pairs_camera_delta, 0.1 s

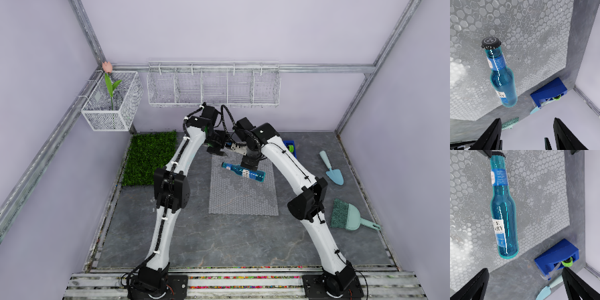R 119 33 930, 8 29 95, 35 -91 25, 87. L 10 -4 964, 53 36 77, 32 -92 21, 55. Camera 901, 1 -63 -78

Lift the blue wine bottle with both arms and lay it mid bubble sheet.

R: position x=+12 y=+22 z=-4 rotation rx=-5.0 ry=+3.5 rz=-2.3 grip=+1 | L: position x=-12 y=+18 z=-7 rotation rx=-4.3 ry=-2.7 rz=+1.5 grip=+1
